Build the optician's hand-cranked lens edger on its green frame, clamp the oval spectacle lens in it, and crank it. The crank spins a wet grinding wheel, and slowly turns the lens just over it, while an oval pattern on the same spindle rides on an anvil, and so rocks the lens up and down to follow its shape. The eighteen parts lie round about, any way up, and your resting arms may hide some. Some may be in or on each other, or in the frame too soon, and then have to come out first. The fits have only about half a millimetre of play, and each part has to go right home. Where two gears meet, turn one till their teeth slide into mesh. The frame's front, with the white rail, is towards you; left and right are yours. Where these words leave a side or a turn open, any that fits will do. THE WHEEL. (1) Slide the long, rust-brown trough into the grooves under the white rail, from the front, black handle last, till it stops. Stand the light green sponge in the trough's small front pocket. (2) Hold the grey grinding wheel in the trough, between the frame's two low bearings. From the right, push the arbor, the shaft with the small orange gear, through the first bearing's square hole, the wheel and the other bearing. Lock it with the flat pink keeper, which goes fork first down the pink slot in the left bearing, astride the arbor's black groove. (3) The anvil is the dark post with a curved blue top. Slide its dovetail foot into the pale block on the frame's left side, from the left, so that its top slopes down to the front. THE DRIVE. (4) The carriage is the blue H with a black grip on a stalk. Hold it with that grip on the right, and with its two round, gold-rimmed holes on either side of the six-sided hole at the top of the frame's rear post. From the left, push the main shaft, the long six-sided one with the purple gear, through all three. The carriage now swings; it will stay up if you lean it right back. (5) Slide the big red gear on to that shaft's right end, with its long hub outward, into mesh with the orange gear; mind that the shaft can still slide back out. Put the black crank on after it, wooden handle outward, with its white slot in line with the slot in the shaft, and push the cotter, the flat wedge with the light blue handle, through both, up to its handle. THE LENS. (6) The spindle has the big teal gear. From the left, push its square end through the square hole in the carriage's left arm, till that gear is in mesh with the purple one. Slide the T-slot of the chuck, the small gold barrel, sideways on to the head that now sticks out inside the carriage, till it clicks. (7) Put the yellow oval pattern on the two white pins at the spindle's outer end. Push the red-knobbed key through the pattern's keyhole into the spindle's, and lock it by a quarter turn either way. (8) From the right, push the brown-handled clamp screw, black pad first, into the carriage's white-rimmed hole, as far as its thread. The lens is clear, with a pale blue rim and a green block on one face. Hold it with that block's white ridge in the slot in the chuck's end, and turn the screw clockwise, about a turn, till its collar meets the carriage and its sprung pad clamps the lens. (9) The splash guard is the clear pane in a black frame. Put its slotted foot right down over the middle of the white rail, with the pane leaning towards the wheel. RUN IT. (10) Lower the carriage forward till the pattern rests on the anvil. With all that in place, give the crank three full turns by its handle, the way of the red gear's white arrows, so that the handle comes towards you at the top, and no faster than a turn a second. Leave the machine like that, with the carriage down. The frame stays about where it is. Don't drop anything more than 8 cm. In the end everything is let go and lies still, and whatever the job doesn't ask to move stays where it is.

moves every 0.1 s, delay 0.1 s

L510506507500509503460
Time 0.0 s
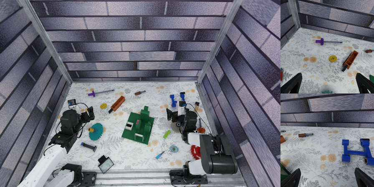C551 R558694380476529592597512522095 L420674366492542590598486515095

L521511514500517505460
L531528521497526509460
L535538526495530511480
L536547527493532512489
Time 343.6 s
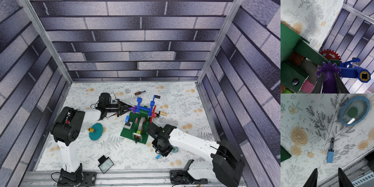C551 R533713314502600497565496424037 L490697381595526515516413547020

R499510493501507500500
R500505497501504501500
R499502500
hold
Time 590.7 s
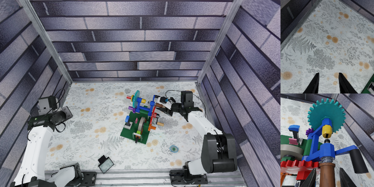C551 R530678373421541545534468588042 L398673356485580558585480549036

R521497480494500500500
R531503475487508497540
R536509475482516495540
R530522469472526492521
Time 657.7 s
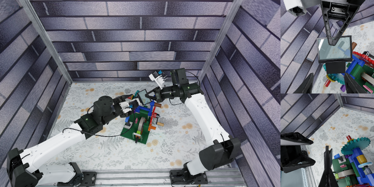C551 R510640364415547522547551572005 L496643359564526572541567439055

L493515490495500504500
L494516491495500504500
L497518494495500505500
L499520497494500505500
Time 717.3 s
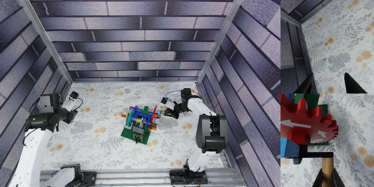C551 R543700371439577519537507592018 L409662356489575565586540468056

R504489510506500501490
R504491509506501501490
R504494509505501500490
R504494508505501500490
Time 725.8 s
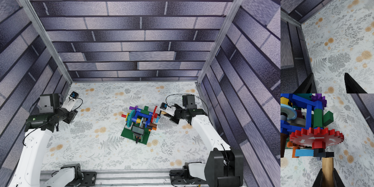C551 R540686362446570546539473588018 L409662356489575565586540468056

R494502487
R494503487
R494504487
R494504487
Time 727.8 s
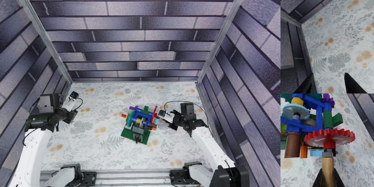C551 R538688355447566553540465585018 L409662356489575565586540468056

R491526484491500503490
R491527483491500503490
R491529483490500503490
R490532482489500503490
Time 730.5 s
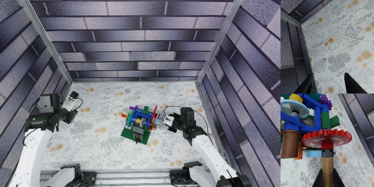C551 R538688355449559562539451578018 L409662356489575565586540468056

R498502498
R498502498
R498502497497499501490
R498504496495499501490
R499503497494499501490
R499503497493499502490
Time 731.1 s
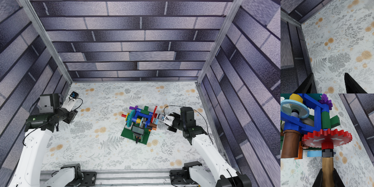C551 R538688355449560561538452579018 L409662356489575565586540468056

R499503497493499502490
R499503497493498502490
R499503497493498501490
R499503497493498501490
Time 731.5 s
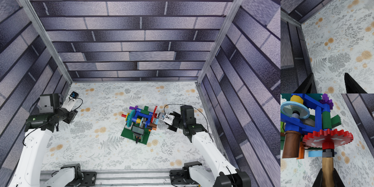C551 R538688355447563558539457582018 L409662356489575565586540468056

R499503497494498501490
R499503497494498501490
R499503497494498500490
R499503497494498500490
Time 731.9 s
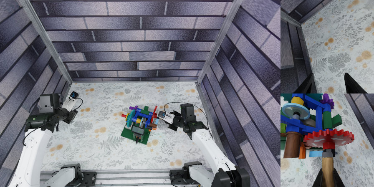C551 R538687355447565554539462584018 L409662356489575565586540468056

R499503496494498500490
R499503496494498501490
R500503496494498501490
R500503496494498501490
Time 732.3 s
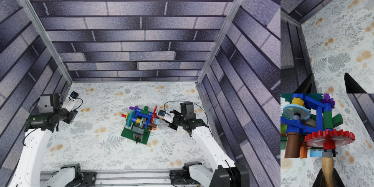C551 R538687355446567551539466586018 L409662356489575565586540468056

R500503497494498500490
R500503497494497500490
R500503497494497500490
R500503496494497500490
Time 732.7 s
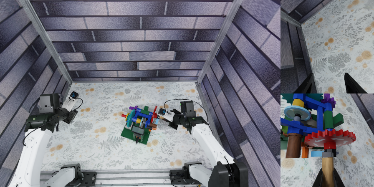C551 R538687356445569547539471587018 L409662356489575565586540468056

R500504496493498500490
R500504495493498500490
R500504495493498500490
R500504495494497500490
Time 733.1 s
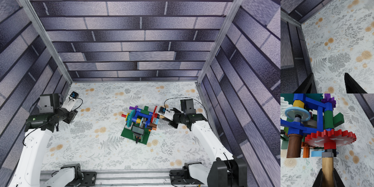C551 R538687356445571544539475589018 L409662356489575565586540468056

R500504495493497500490
R500504495493497500490
R500504495493497500490
R500504494493497501490
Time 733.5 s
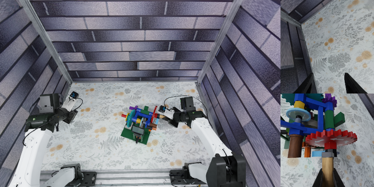C551 R538686356444573540538479590018 L409662356489575565585541468056

R500504495493498501490
R500504494493498500490
R500504495493498500490
R500504494493497500490
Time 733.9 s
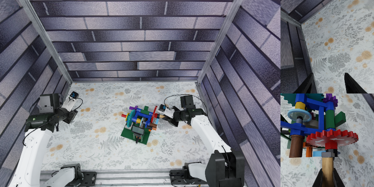C551 R538686356443574536538484591018 L409662356489575565585541468056

R501504495493497500490
R500504494493497500490
R500504494493497500490
R500505494494497500490
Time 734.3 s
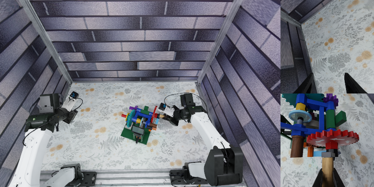C551 R538686356443575532538489592018 L409662356489575565585541468056

R501504494494497500490
R501504494494496500490
R501504494494496500490
R501504494494496499490
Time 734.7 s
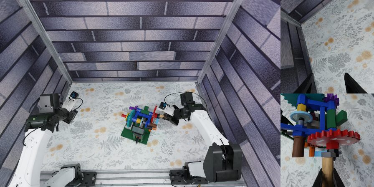C551 R538686356441576528537494593018 L409662356489575565585541468056

R500504494494497499490
R500504495494497499490
R500505495495497499490
R499506494496497499490
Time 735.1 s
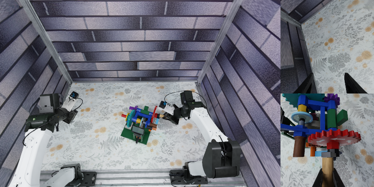C551 R538686357441577525537498593018 L409662356489575565585541468056

R498508492497497499490
R497510491498497499490
R498510490498497499490
R497513489498497498490
R497515487498497498490
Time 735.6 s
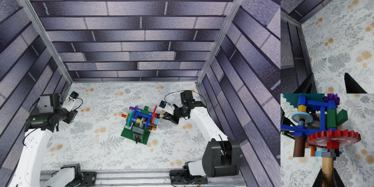C551 R538686357441576525538498593018 L409662356489575565585541468056

R497516487498497498490
R496518486497497498490
R496520485497497498490
R496521485496497498490
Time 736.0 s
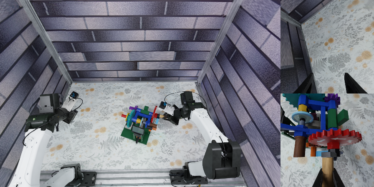C551 R538686356440576527537497593018 L409662356489575565585541468056

R496520486496497498490
R496520487495497498490
R496519487494497498490
R496519487494497498490
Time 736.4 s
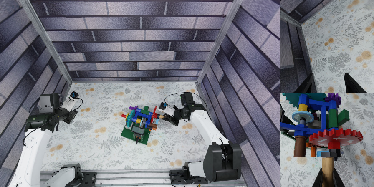C551 R538687356440575528537495593018 L409662356489575565585541468056

R497519487494497498490
R496519487494497498490
R496519487494497498490
R496519487494497498490
R496522486494497498490
R496525485494497498490
R496526485494497498490
R496528485494497497490
R495531485493497497490
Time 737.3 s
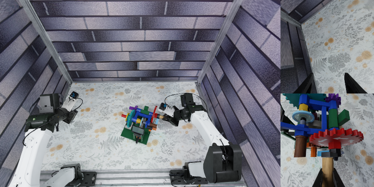C551 R537687355440575529538494592018 L409662356489575565585541468056

R496531486493497497490
R496533486493497497490
R496535488493497496490
R497534490494497496490
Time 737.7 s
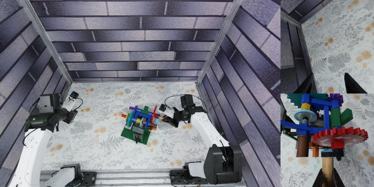C551 R537689353438574527537497593018 L409662356489575565585541468056

R498534493495497495490
R499533497497497495490
R500528501499498495490
R502525504501498494490
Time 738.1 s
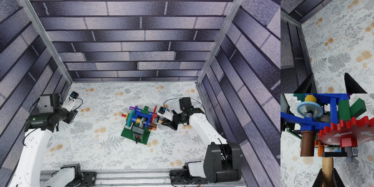C551 R536694350438575521536504593018 L409662356489575565585541468056

R502523507503498494490
R503522507504498494490
R503522509504498494490
R504522510505498494490
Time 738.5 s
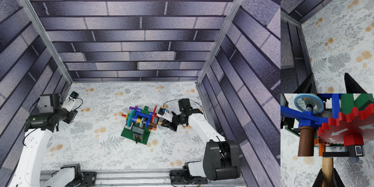C551 R536697350438576520536506593018 L409662356489575565585541468056

R504520511505498494490
R505520512506498494490
R505520513506498495490
R505519514507498495490
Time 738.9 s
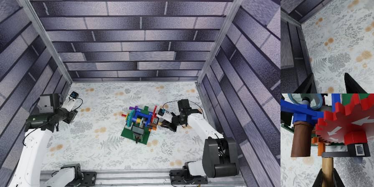C551 R536699350438576518536507593018 L409662356489575565585541468056

R505518515507498495490
R505516515507498495490
R505515515508498495490
R506514516508497495490
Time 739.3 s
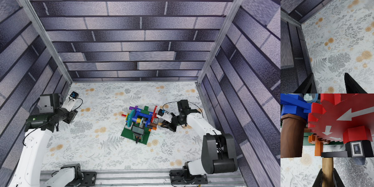C551 R536702351438577518537508593018 L409662356489575565585541468056

R506514517508497495490
R506513517508498495490
R506512517508498496490
R506510517507497496490
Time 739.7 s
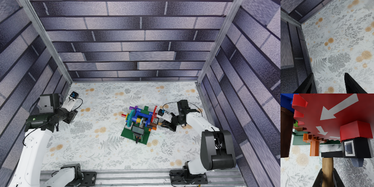C551 R537705353439577518537507593018 L409662356489575565585541468056

R506510517507497496490
R505509517507497496490
R505507516506497496490
R505506515506498496490
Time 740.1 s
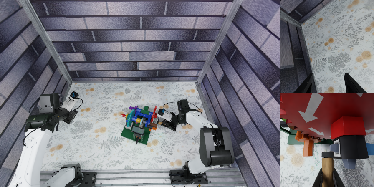C551 R538707355439577519536506593018 L409662356489575565585541468056

R506505515505498496490
R506505516505498496490
R506504516505497496490
R505504516505497496490
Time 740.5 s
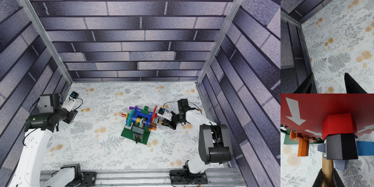C551 R539708358439577519537506593018 L409662356489575565585541468056

R506503515505497497490
R505503513504498497490
R505502513504497497490
R504502512504497497490
